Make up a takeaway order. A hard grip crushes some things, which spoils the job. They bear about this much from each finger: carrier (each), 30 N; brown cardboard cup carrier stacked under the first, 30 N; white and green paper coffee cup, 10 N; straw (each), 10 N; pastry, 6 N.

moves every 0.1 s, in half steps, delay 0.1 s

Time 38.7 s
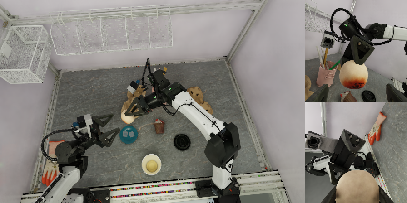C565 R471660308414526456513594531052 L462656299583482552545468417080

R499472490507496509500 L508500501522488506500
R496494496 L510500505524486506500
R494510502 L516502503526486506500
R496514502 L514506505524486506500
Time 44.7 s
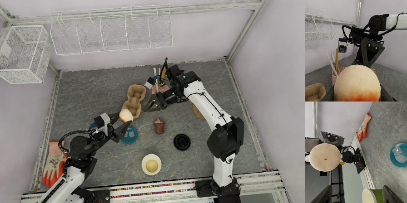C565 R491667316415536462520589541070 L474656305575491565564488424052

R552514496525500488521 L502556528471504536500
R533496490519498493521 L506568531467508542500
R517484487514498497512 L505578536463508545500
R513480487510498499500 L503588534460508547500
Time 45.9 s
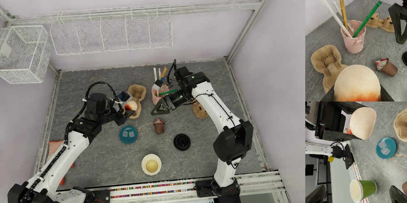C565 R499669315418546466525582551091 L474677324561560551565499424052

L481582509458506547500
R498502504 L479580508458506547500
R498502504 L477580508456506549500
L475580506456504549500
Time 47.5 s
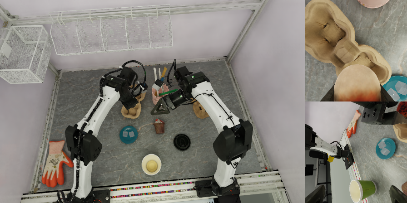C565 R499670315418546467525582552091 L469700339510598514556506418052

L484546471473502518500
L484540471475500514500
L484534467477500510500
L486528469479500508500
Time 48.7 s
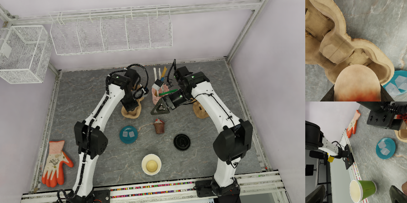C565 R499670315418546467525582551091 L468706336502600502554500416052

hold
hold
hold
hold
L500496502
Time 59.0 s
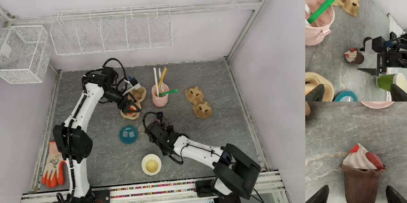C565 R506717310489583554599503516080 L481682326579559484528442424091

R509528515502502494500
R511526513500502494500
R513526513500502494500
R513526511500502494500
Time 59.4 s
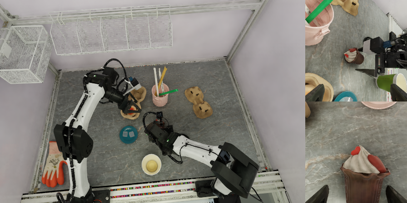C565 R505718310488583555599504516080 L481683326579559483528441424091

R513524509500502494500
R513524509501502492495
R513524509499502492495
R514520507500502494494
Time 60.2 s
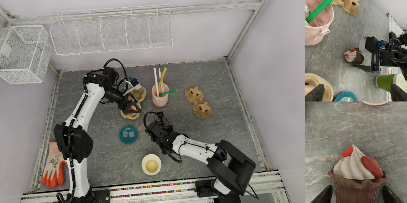C565 R507722312491583555599501515069 L481683326579559483528441424091

R500500500500500500494
R500500500500500500494
R500498500500500500494
R500498500500500500494
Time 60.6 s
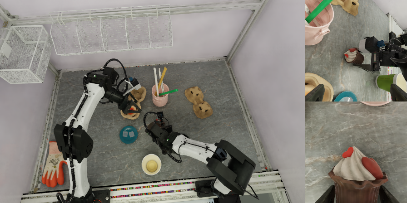C565 R507722312491583555599501515061 L481683326579559483528441424091

R500498500500500500494
R500498500500500500494
R500498500500500500494
R498498500500500500494
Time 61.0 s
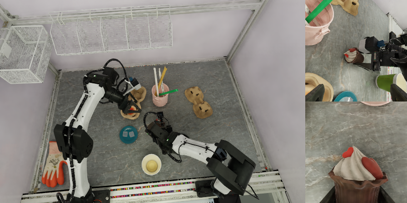C565 R507722312491583555599501515053 L481683326579559483528441424091

R500498500500500500494
R500498500500500500494
R498498500500500500494
R500498500500500500494
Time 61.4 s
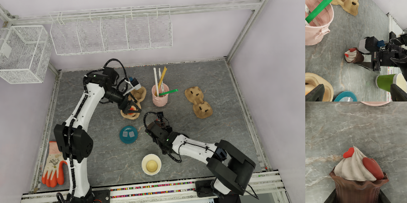C565 R507722312491583555599501515045 L481683326579559483528441424091

R500498500500500500494
R498498500500500500494
R500500500500500500495
R498498500500500500495
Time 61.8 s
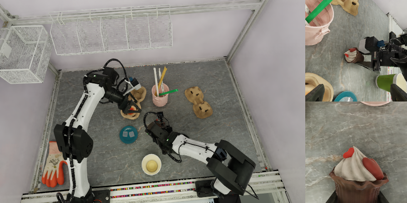C565 R507722312491583555599500515043 L481683326579559483528441424091

R498498500500500500507
hold
hold
hold
hold
R498498502
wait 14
R498478500
R498458500
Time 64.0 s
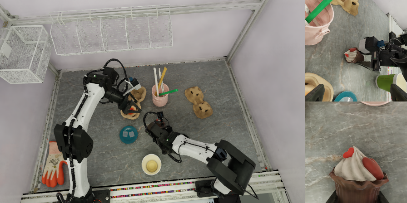C565 R507722312491583555599500515043 L481683326579559483528441424091

R496446502506494506500
R498440502511488511500
R489446507519480515500
R483460511525474518500
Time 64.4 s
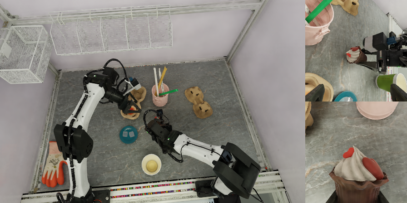C565 R505714313487580559598504517043 L481683326579559483528441424091

R475472516531470518500
R466470522535466521500
R456454525538464525500
R452442528542462529500
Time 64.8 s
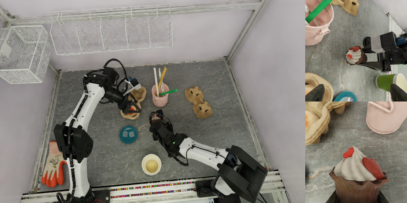C565 R503712316475571566595506530043 L481683326579559483528441424091

R450434528544460531500
R452432526544460533500
R450432524544460533500
R450440518540462531500
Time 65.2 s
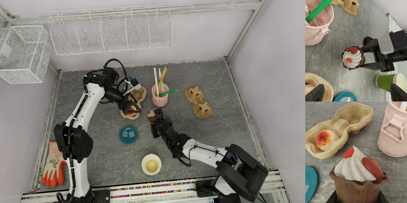C565 R499706321457555572589510545043 L481683326579559483528441424091

R457456509532466524500
R464464503529472518500
R470466500525476516500
R474470500521480514500
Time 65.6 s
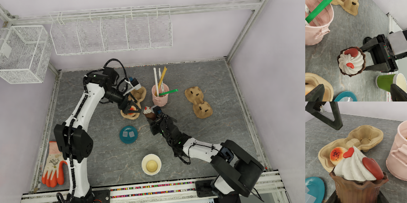C565 R494701324444540573582511557043 L481683326579559483528441424091

R480474499519482511500
R482478499517484509500
R482478499517484509500
R486482499515484509500
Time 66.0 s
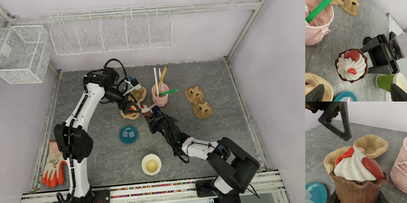C565 R491698325439532573578509562043 L481683326579559483528441424091

R488484497511488509500
R490484495508490507500
R493486491506490506500
R493488491506490504500
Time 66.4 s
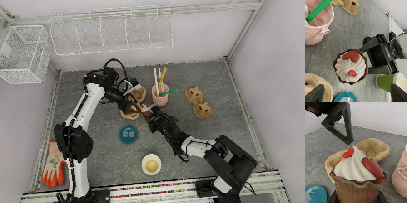C565 R490697326437529572577508564043 L481683326579559483528441424091

R493488491506492504500
R494488494506492504500
R496490494504494504500
R498496494
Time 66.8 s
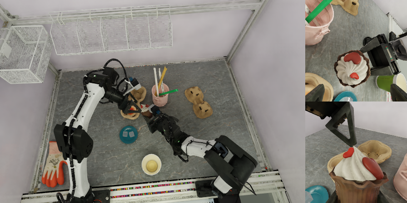C565 R489696326435527571575508566043 L481683326579559483528441424091

R502502496
R502504496
hold
hold
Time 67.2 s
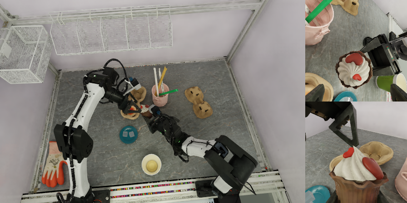C565 R489696325433526570574508567043 L481683326579559483528441424091

hold
L498506502502498494500
L498512504503494490500
L502512504505492486500
L507492509513492481500
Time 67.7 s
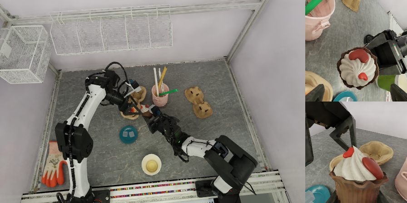C565 R489696325433526570574508567043 L481689325579559481529437428091

L519468511520494479500
L527452512523496482500
L533448513523498484500
L535454509519500487500
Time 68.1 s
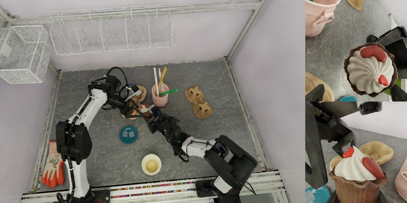C565 R489696325433526570574508567043 L482694325581556484530436429091

L536460505517500489500
L534462503515500489500
L526462504513500489500
R500496502 L524458504515500491500
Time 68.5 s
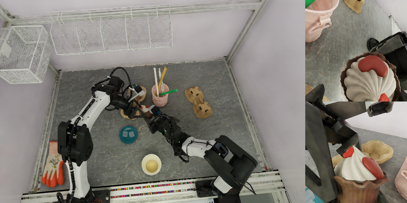C565 R489697325434526570574508567043 L486696325582555484529437428091

R498494502 L520458503515502491500
R498494502 L518458501513502491500
R498492502 L514458499513502493500
R498492502 L514460499513502493500
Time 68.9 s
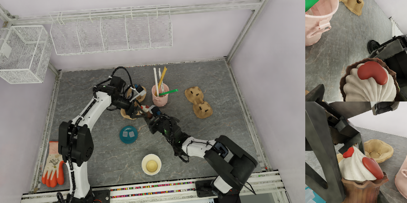C565 R489697325434527570574508567043 L488696325582555485529437428091

R498492502 L510460499513502493500
R498492502 L510460499513502493500
R498492502 L508458499513502493495
R498492502 L508458499513502493495
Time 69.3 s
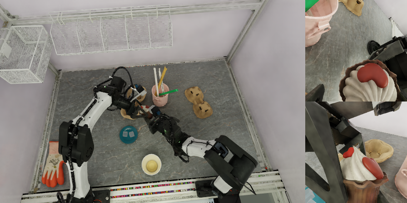C565 R489697325434527570574508567043 L489696325583554485529437428090

R498492502 L508458499513502493494
R498492502 L506458500512502495494
R498492502 L506460500510502495494
R498494502 L504468502508500495494
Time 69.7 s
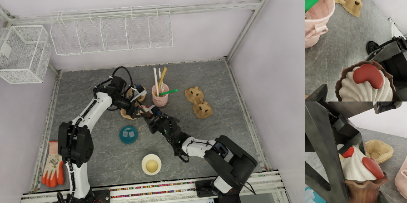C565 R489697325434526570574508567043 L489694325583554486528438427082

R498496502 L502480504506500496494
L502490504504500496494
L502498502500500498494
L500502502500500498494
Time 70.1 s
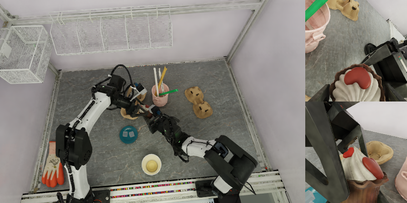C565 R489696325433526570574508567043 L490691325584553488526440424073

L500502502498500500494
L500502502500500500494
L500502500500500500494
L500502500500500500494
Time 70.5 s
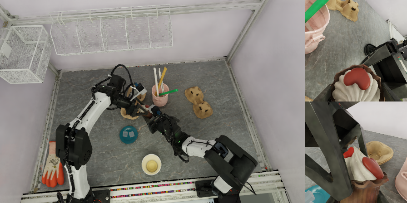C565 R489696325433526570574508567043 L490690325584553488526440424064

L500502502500500500494
L500504500498500500494
L500504500498500500494
L500502500500500500494
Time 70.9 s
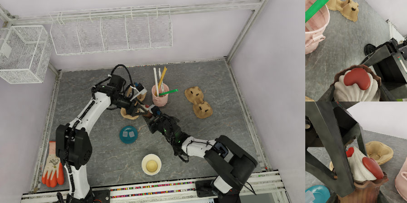C565 R489696325433526570574508567043 L490690325584553488526440424056

L500502500498500500494
L500502500498500500494
L500502500498500500494
L500502498498500500494
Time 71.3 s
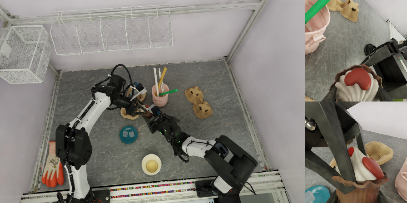C565 R489696325433525570574508567043 L490690325584553488526441424049

L500502498498500500494
L500502498498500500495
L500502498498500500507
R502504500500500500520
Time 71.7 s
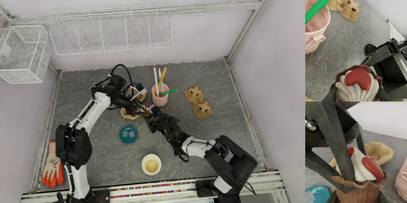C565 R489696325433525570574508567043 L490690325584553488526441424049

R502504500500500500520
R500502498500500500512
hold
hold
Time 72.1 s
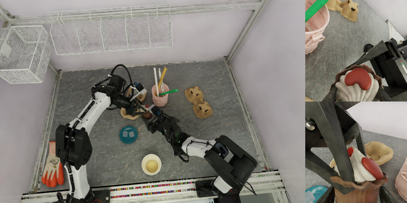C565 R489696325433525570574508567061 L490690325584552487526440424049

L500504502
R513498483
R527494466
R544488449
R556484442
R563492457496500496500 L487498509505496508500
R570508473491502489500 L475492518509492515500
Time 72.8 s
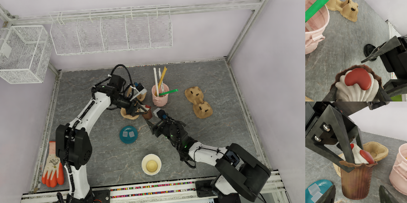C565 R496691319433523571574508567061 L490690325584552487526440424049

R578528500485506485500 L474492528515490519500
R587546515479508480500 L475490536518488523500
R581558516478506478500 L475490540520486524500
R577562510476502476500 L470492550524484528500
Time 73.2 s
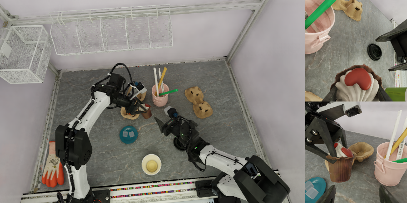C565 R508688321439525575579508561061 L489690327582557491530444423049

R576560508476500478500 L468494558528484530500
R580556508476500478500 L465492566530484532500
R552546498479496482500 L470492554524486524500
R548540496479496484517 L467502560524486526500
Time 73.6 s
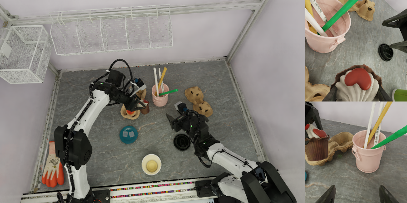C565 R523693326447536576583506555061 L487689333576565500539454420049

R552532500481496487517 L463514569522484530500
R569526511481498487509 L458514585526480534500
R552518508485498489500 L463518567520484528500
R546520503485496489500 L459524561516482529500
